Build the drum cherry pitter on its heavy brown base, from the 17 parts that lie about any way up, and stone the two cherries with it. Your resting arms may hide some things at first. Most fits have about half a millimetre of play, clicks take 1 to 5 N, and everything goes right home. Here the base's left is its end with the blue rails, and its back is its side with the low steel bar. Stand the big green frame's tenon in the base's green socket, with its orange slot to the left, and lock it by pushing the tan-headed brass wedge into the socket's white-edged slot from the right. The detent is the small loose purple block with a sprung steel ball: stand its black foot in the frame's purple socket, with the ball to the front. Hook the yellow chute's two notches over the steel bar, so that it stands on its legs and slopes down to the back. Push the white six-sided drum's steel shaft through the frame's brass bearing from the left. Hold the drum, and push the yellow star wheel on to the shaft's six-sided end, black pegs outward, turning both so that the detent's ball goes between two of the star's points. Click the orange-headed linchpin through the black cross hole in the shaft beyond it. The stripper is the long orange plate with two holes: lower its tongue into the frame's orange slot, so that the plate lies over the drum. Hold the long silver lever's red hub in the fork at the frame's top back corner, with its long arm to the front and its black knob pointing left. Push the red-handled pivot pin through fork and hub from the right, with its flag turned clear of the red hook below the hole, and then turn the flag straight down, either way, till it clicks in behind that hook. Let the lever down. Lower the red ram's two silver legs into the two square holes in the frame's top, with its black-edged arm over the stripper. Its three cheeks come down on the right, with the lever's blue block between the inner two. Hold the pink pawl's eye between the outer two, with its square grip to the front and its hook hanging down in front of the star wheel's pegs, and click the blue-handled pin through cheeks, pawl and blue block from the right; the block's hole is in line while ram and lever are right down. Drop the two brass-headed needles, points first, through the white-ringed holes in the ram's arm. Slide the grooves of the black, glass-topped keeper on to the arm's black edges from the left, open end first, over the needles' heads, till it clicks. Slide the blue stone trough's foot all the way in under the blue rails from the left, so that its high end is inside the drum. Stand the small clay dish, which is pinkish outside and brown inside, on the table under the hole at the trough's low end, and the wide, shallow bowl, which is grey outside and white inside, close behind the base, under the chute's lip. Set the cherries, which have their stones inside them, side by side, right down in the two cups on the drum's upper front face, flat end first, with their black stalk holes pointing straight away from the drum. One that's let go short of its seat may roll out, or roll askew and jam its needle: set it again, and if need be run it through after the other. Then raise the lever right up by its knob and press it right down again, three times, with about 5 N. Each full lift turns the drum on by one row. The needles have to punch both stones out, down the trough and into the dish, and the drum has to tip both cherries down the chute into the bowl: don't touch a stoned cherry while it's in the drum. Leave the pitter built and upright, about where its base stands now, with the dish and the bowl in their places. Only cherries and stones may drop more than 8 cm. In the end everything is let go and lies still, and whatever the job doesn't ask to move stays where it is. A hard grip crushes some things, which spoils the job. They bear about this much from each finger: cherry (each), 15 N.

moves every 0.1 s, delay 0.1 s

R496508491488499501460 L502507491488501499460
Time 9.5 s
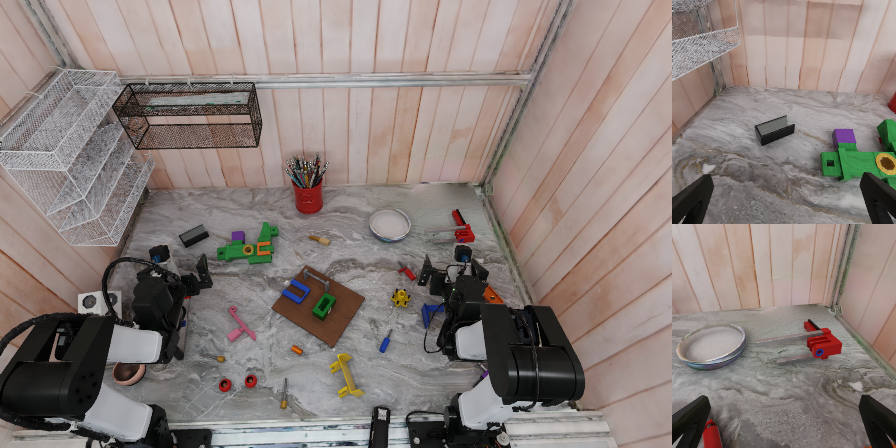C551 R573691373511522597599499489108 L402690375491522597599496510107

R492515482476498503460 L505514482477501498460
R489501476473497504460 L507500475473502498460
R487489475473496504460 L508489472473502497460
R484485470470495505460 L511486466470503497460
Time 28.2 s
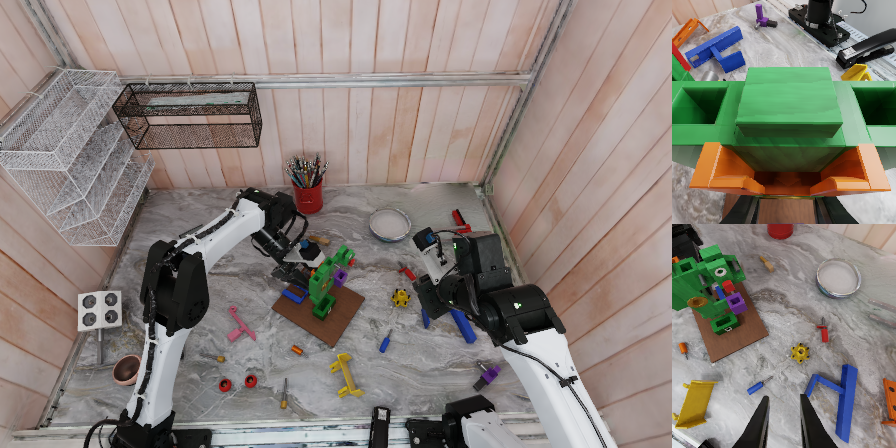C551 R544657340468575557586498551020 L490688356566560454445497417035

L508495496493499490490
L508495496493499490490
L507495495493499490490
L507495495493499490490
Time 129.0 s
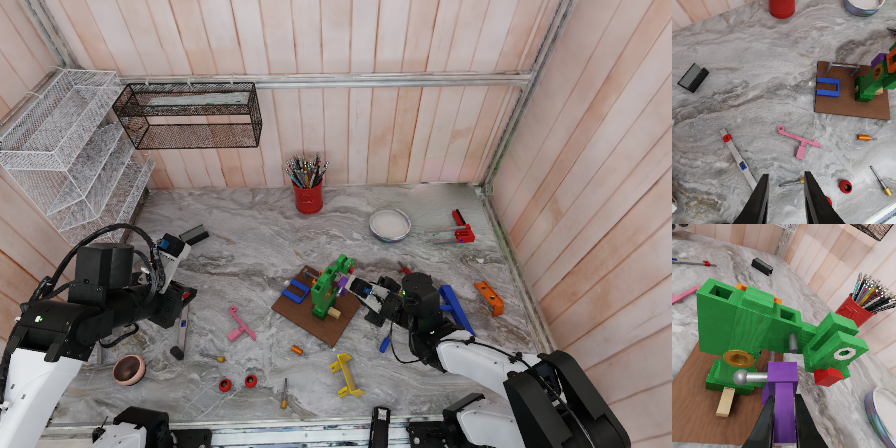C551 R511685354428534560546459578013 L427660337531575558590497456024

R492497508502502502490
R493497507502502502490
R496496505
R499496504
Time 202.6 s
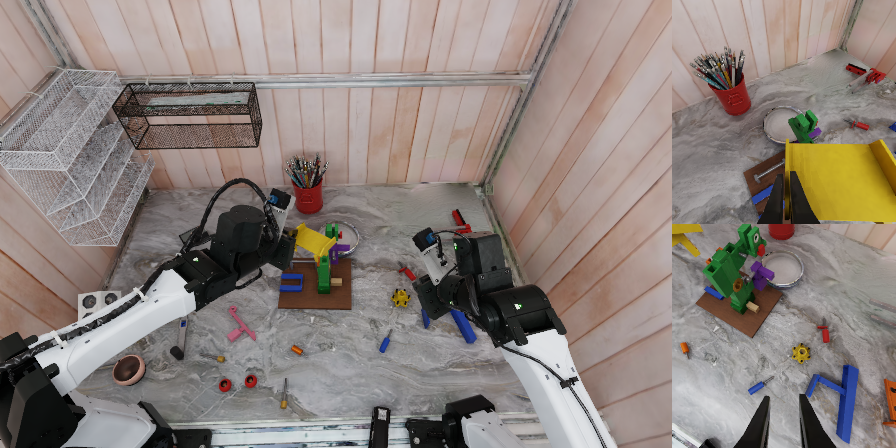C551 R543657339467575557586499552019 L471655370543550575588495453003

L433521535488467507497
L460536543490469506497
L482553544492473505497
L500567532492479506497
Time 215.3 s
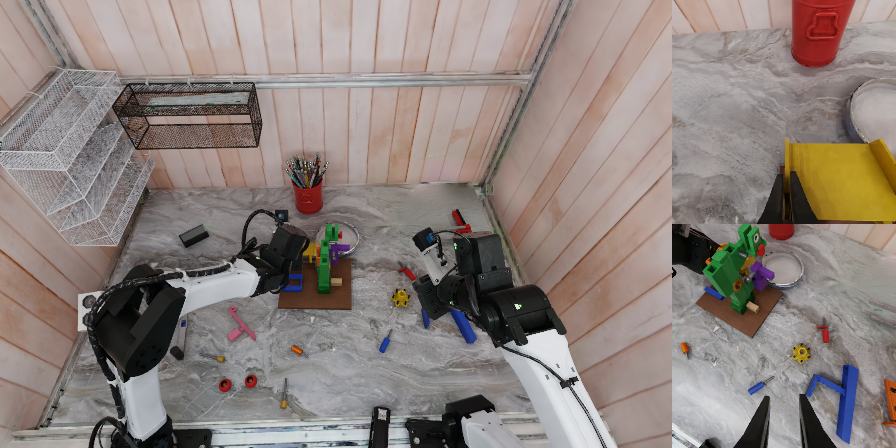C551 R543657339467575557586499552019 L464698389499563577600502500003

L498498499
L498498499
L498499499
L498499499
L498498499
L498498499
L498498499
L498498499
L498499499
L498498499
L499498499
L499499499
L499499499
L501500499
L503502498500501501497
L505504498
L505504498
L504503498
L503503499
L503503499
L504504498
L504503498
L503503499
L503504499
L503503499
L504503498
L503503499
L503503499
L503504499
L504503498
L504503498
L504504498
L503503499
L503503499
L503503499
L504503499
L504503499
L503503499
L502503499
L502503499
L502504499
L504490505504500498497
L506476512509498494497
L505480510508499495497
L505483508507499496497
L505485507506499496497
L504487506505499497497
L504488506505499497497
L503490505504499497497
L502494503502499498497
L500497502
L500499501500499499497
L499500500
L498503499499499500497
L497505498498500500497
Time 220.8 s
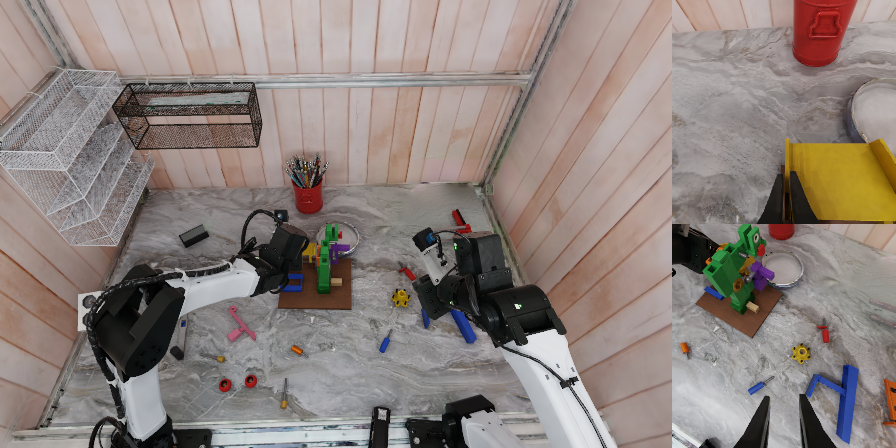C551 R543657339467575557586499552019 L464698389499564577600501501003

L496507497497500501497
L497507498
L497507498
L497507498
L497507498
L497507498
L497506498
L497507498
L497507498
L497507498
L504480506505499496497
L511454514513499491497
L513457512512501493497
L515463510512502496497
L514466511511502495497
L512469512511501495497
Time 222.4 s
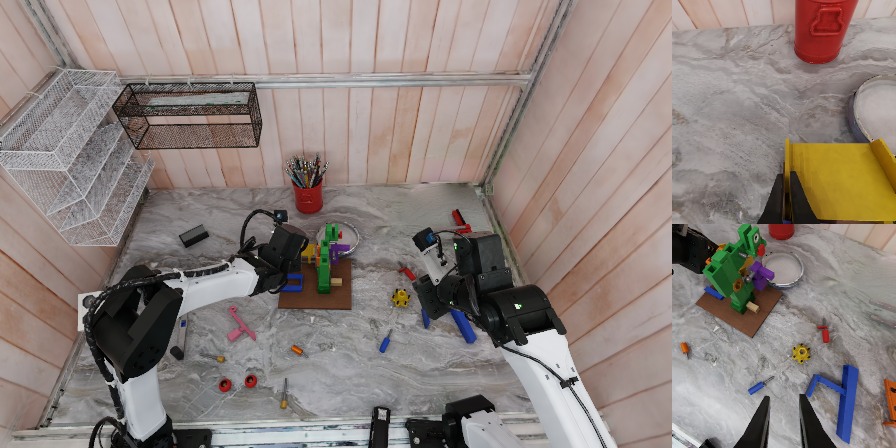C551 R543657339467575557586499552019 L463698388498565576600503500003

L511471511510501495497
L511473511509501495497
L508481508507500497497
L506488506505500498497
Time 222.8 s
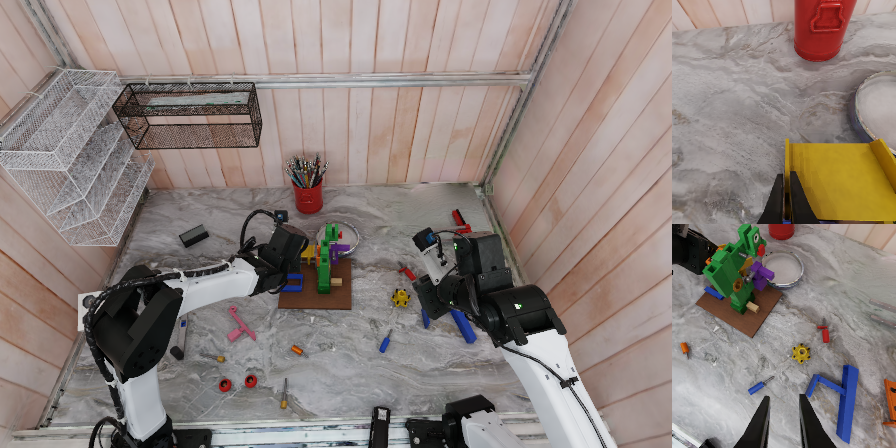C551 R543657339467575557586499552019 L463698388498565576600504500003

L503494504503500499497
L502500502501500500497
L502500502
L503499502
L503499502
L504499501
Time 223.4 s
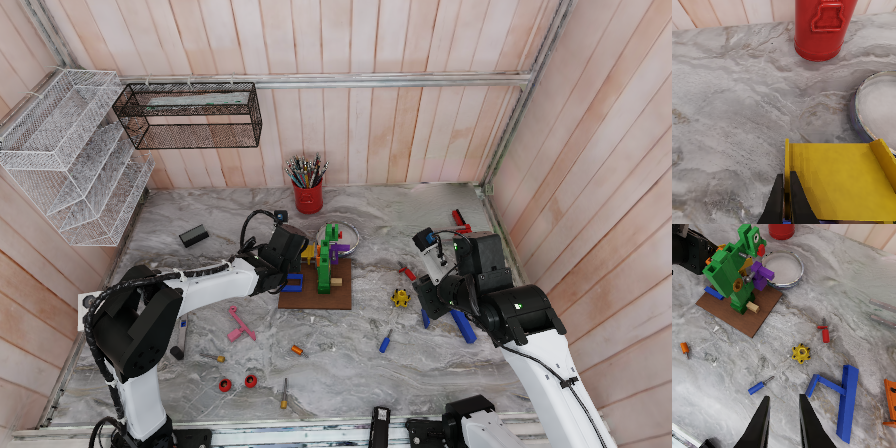C551 R543657339467575557586499552019 L463698388497565576600504500003

L504499501
L504499501
L503499502
L503499502
L503499502
L503499502
L503499502
L503499502
L503499502
L502499502
L502499502
L502499502
L502499502
L502499502
L502499502
L502499502
L502499502
L502498502
L501498501
L502497501
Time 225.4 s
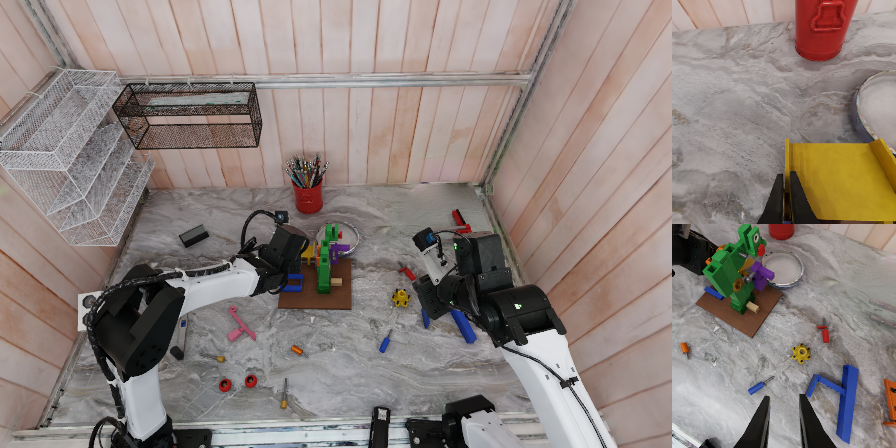C551 R543657339467575557586499552019 L463699388497565576600505500003

L502496501
L502496501
L502497501
L502497501
L502496501
L502496501
L502496501
L502496501
L502496501
L502496501
L502496501
L502497501
L502497501
L502497501
L502497501
L502497501
L502497501
L501497501
L501497501
L501497501
L501497501
L501497501
L501497501
L501497501
L501497500
L501497501
L501497501
L501497500
L501497501
L501497500
L501497500
L501493500
L501488501
L501484501
L501480500
L504481501503501498497
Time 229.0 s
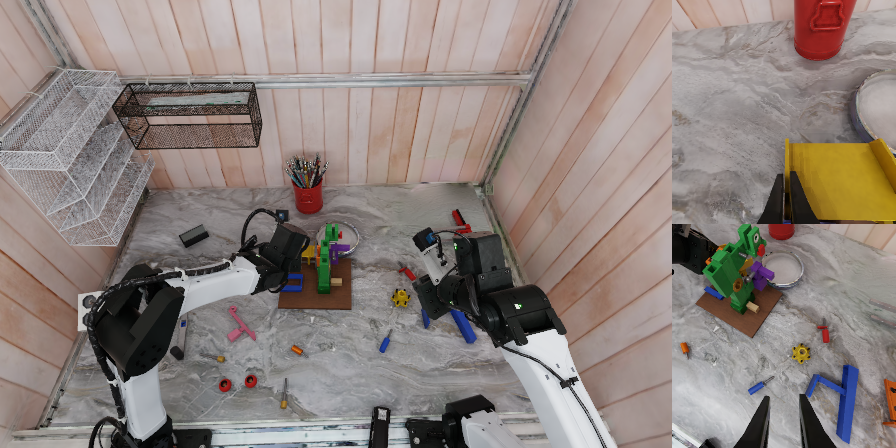C551 R543657339467575557586499552019 L463698388497567575600506499003

L506481501504502498497
L509483502505502497497
L511484503506503497497
L510484503506502496497
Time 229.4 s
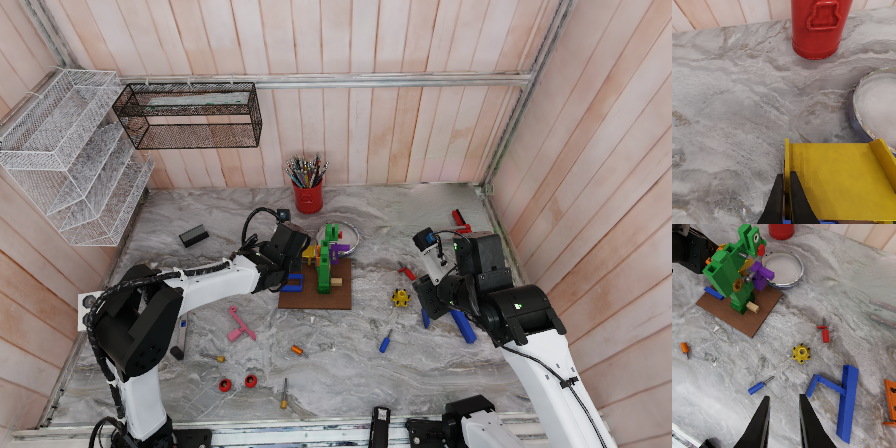C551 R543657339467575557586499552019 L464698388498567574600506498003

L507485504506501496497
L504485505506500496497
L502485505506499497497
L502485505506499497497
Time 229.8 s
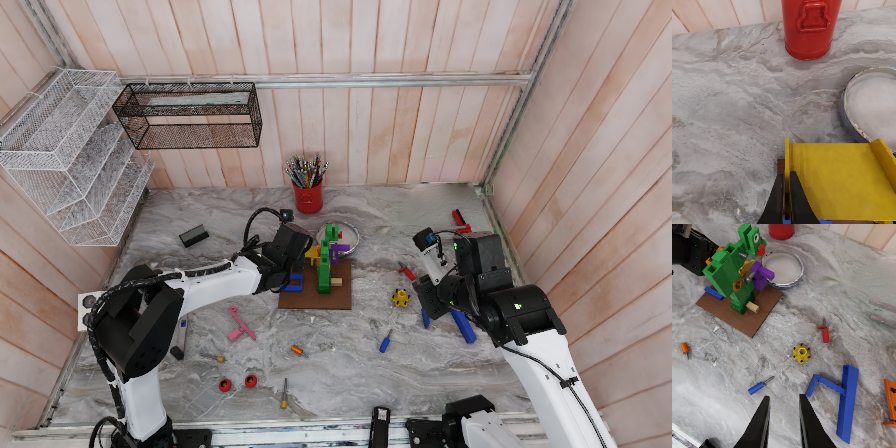C551 R543657339467575557586499552019 L466697388499566575600506496003

L502486505506499497497
L502486505506499497497
L502486505506499497497
L501486504505499497497
L501486504505499497497
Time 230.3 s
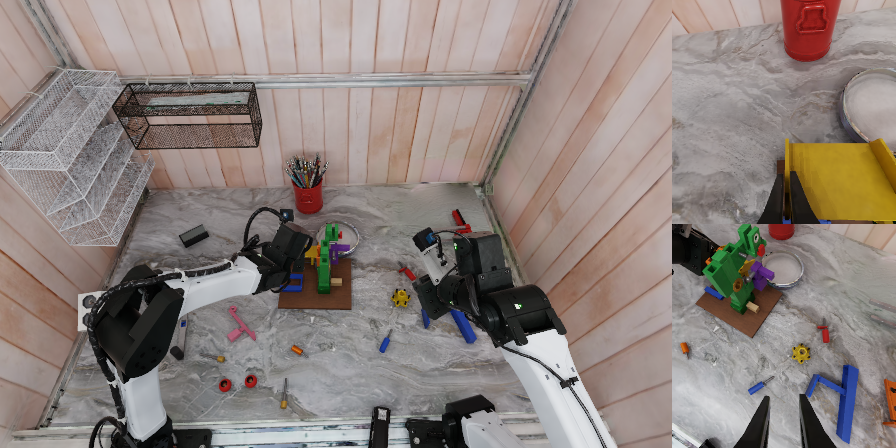C551 R543657339467575557586499552019 L466697388500566575600505496003

L501488503505499497497
L501488503504499497497
L500488503504499498497
L500489502504499498497
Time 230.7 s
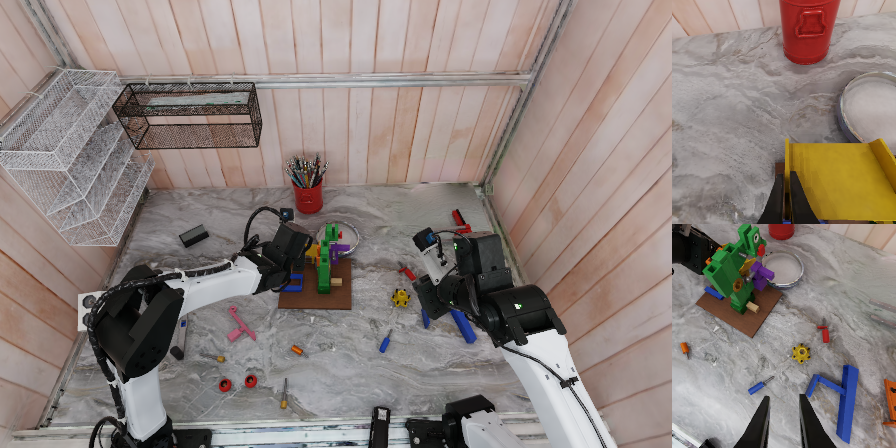C551 R543657339467575557586499552019 L466697388500565576600505496003

L500489502504499498497
L500489502504499498497
L500489502504499498497
L499489503504499498497
L499490502503499498497
L498493501
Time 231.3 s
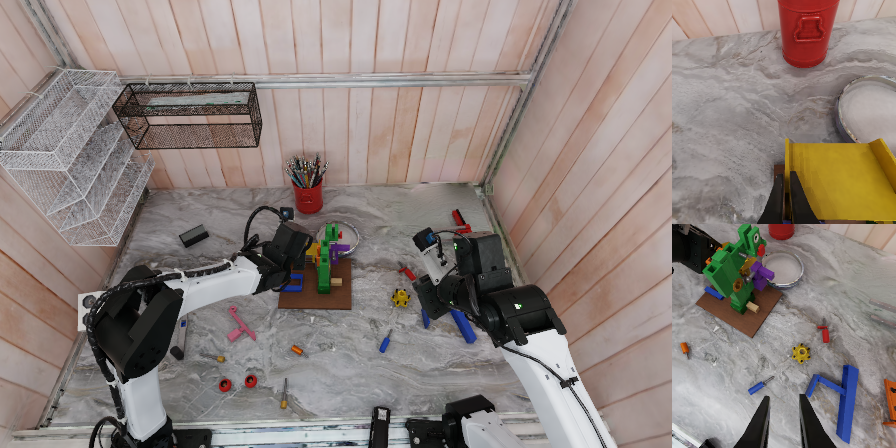C551 R543657339467575557586499552019 L467695389501564577600503496003

L498496500
L498497500
L498497500
L498497500
L498497500
L498498500
L498498500
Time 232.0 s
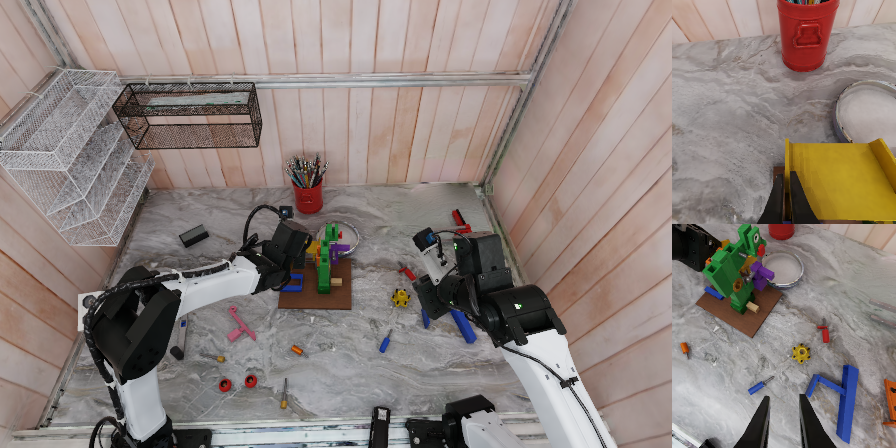C551 R543657339467575557586499552019 L467694389501563577600503496003

L498500500
L498501500
L498501500
L497504500
L497507500
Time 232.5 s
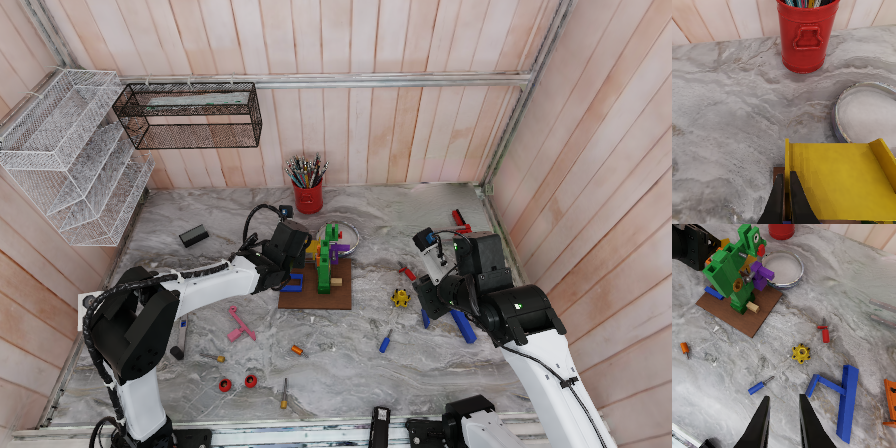C551 R543657339467575557586499552019 L467694389501563578600503496003

L497508500501499501497
L497508501
L497509502
L498508502
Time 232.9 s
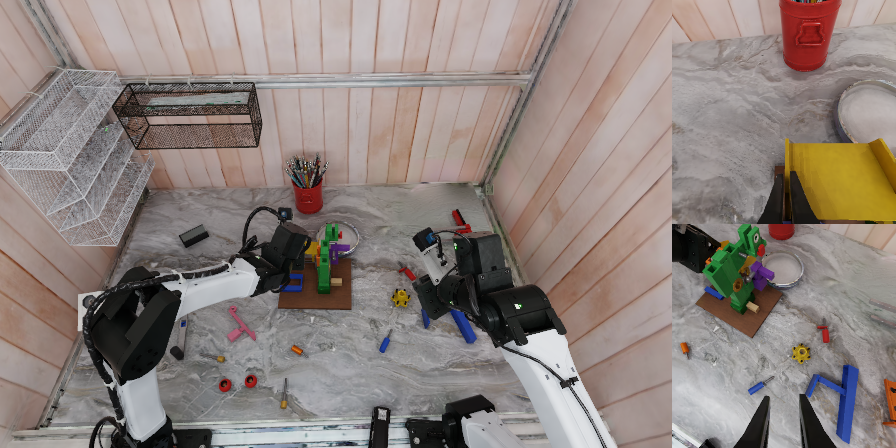C551 R543657339467575557586499552019 L466695389501562578600503496003

L498508501
L498507501
L497508501
L498508501
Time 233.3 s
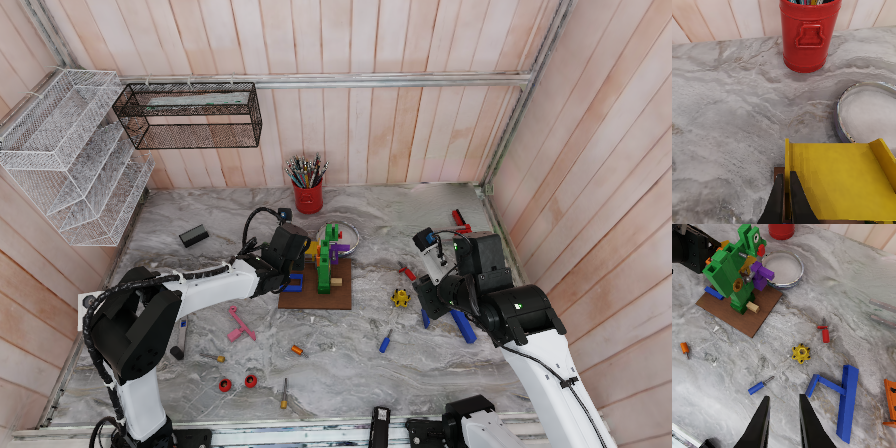C551 R543657339467575557586499552019 L466695389502562579600502496003

L498508501
L498508501
L497508500
L497508500
L497508500
L497508501
L498507501
L498507501
L498507501
L498507501
L498507501
L498507501
L498507501
L499507500
L500506500
L500504500
hold
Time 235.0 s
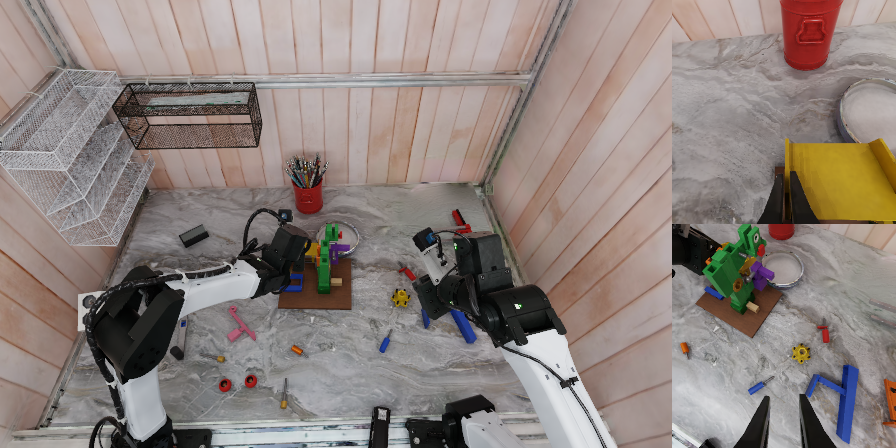C551 R543657339467575557586499552019 L466696389501562578600503497003

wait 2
L499503500500499500497
L499504500
L499505500
L498505500
L498507498499499501497
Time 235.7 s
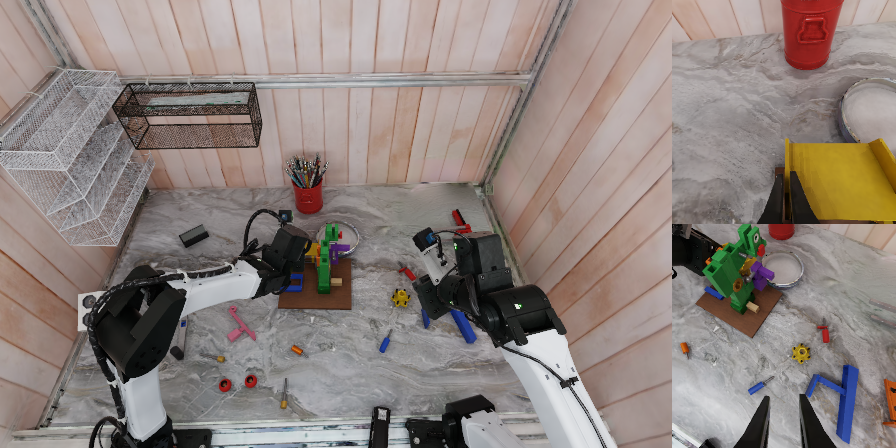C551 R543657339467575557586499552019 L466697389500562579600504497003

L498508497498500502497
L498508497497500502497
L496510496496500502497
L496513494495500503497
L497513494495500503497
L497513494495500503497
L496513494496500503497
L496513494495500503497
L496513494495500503497
L496513494495500503497
L497513494495500503497
L497513494495500503497
L500500500500500500497
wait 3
L501503498499501500497
L503506497497501500497
L504509496496502500497
L504511495495502500497
L508510495496503499497
L511509495496504498497
L513508495496504498497
L515508495496504497497
L514508495496504497497
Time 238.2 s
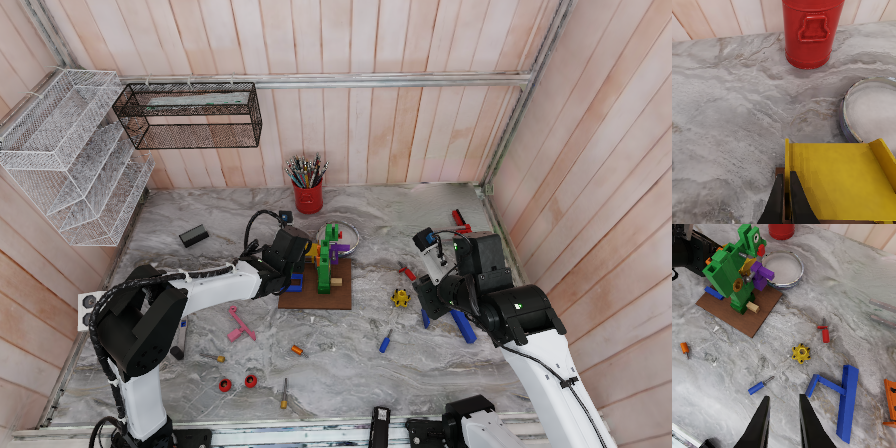C551 R543657339467575557586499552019 L466698389500562579600504497003

L513508494496504497497
L510505495497503497497
L508505494497503497497
L506507493496503498497
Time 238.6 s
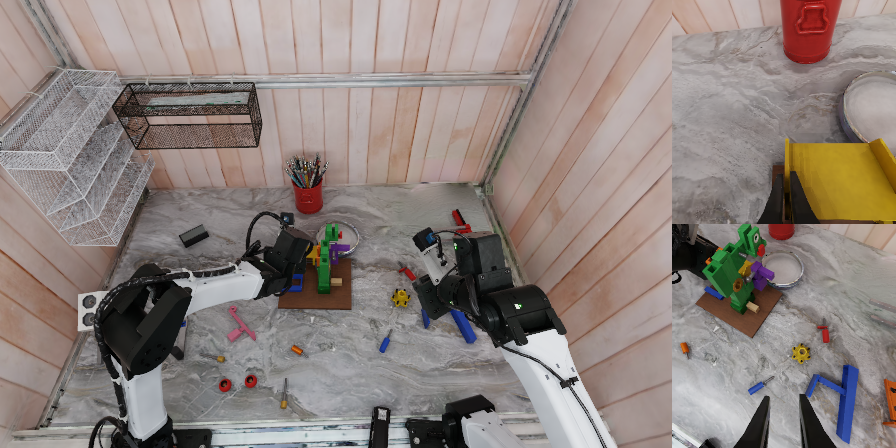C551 R543657339467575557586499552019 L467700389500563578600504497003

L504509493495503498497
L500511492495502498497
L497514492495502498497
L497513492495502498497
L499510493495502499497
L500507493495502499497
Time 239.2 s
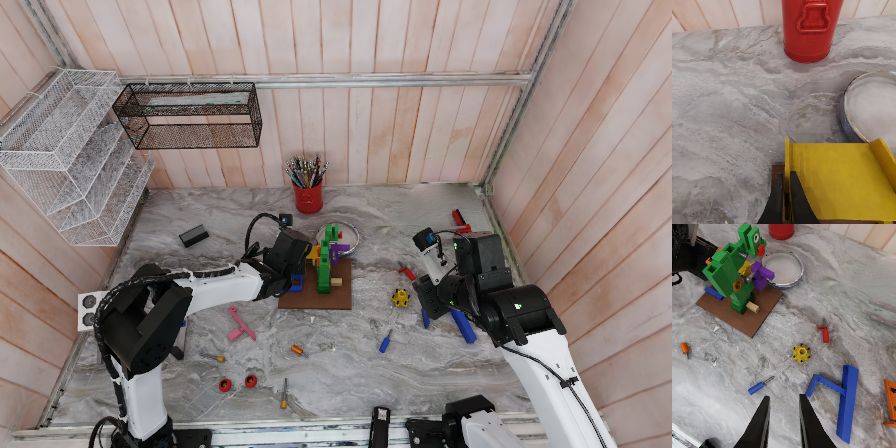C551 R543657339467575557586499552019 L466701389501563578600502497003

L501504494496502499497
L500503495497502499497
L501501496498501498497
L501499497
L501497498499501498497
L501495499500501497497
L501495499
L501495499
L501495499
L501495499
L501495499
L501495499
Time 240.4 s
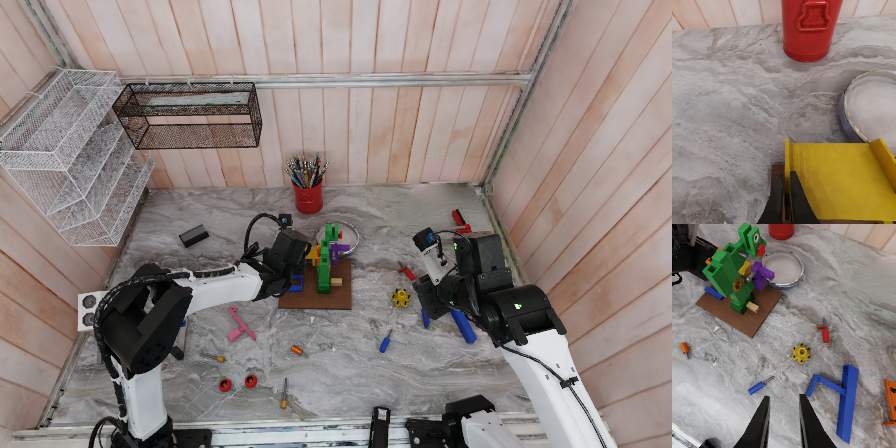C551 R543657339467575557586499552019 L466701389502563578600501497003

L501494499
L501494499
L501494499
L501494499
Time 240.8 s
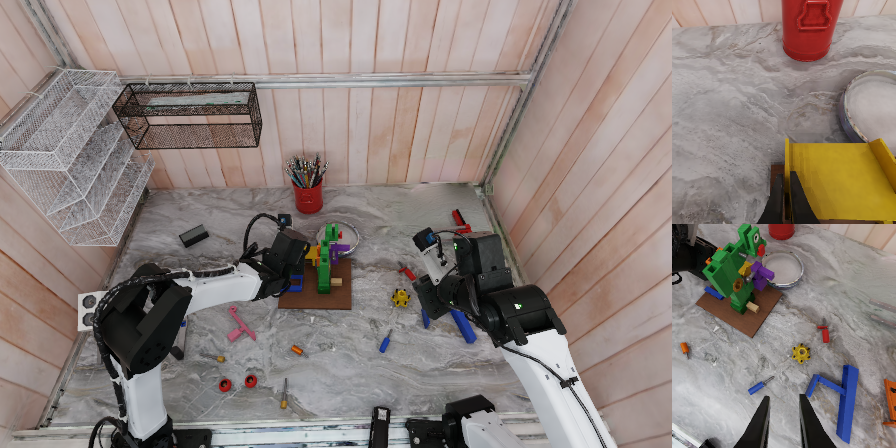C551 R543657339467575557586499552019 L466701389503563578600499497003

L501494499
L501494499
L501495499
L501497499
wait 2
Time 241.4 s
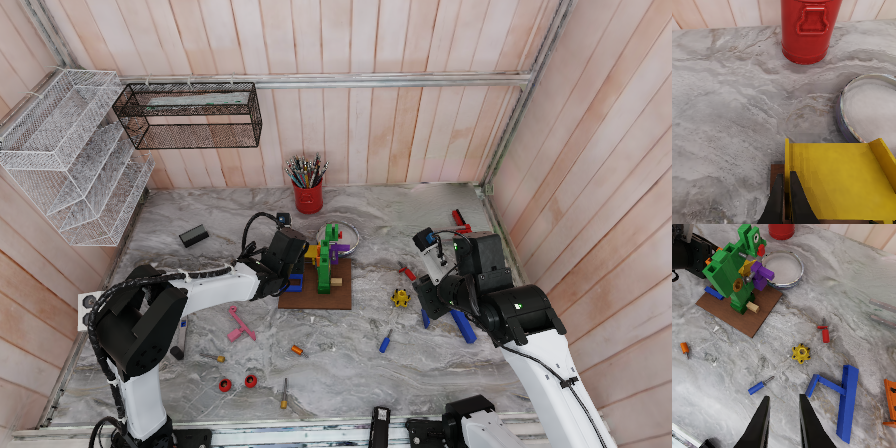C551 R543657339467575557586499552019 L466700388504563578600498497003

hold
L499503500499500501497
L499506499
L499507499
L499510498498500502497
L498512497497500502497
L498513497497500502497
L498516497497500503497
L498519496497500503497
L498519496497500503497
L496522495496500503497
L495524494494500504497
L495526493493501505497
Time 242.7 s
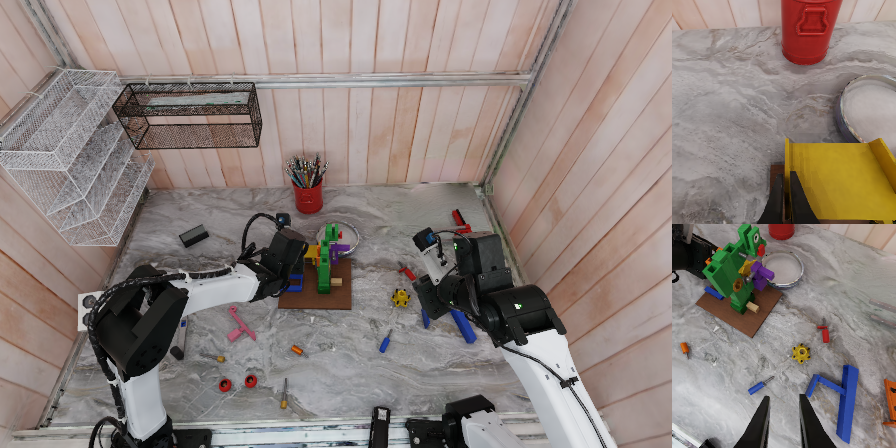C551 R543657339467575557586499552019 L466700388504562578600498497003

L495527492493501506497
L495529490492501506497
L494532489491501507497
L493534488490501508497
L492535487490501508497
L491537486489501508497
L490540485488501509497
L489542483487502510497
L489543483487502510497
L488545481486502511497
L488547479485502512497
L487550478484502512497
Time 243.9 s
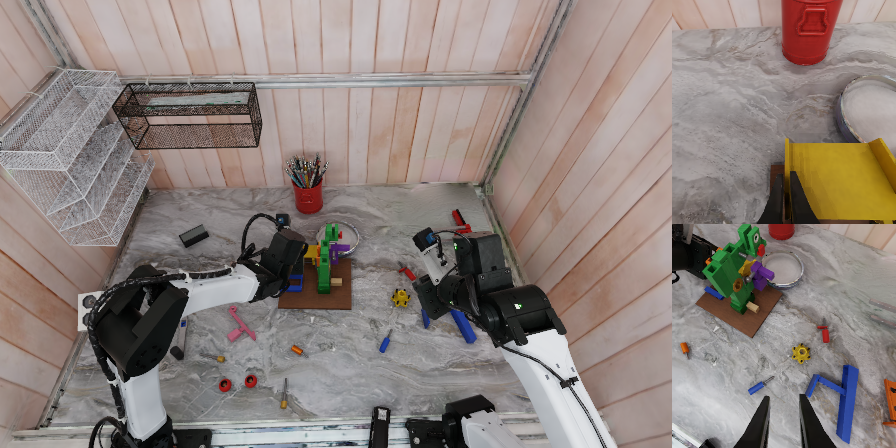C551 R543657339467575557586499552019 L466700389504562579600498497003

L487550479484502512497
L485552477483502513497
L500500500500500500497
hold
L499503499
L499504498
L498509496497500502497
L497514494495501504497
L495519492493501505497
L494523491492501506497
L494527489491501507497
L493530487489501508497
L493530487490501508497
L492529488490501508497
L493528489491501509497
L493528488492501511497
L492529488492501509497
L491530488493501506497
L491531488490501506497
L491531489487501505497
L493529488486501508497
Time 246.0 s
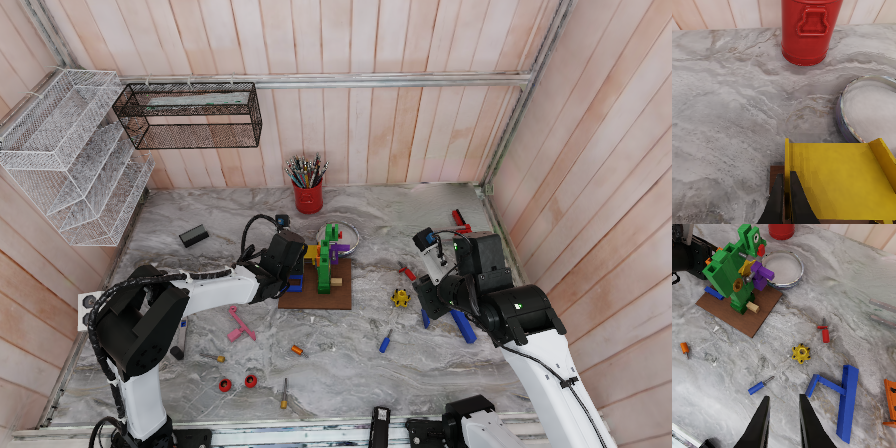C551 R543657339467575557586499552019 L466700389505561579600497496003

L495526489486501511497
L494528488489503510497
L492529489492504509497
L492529488493501508497
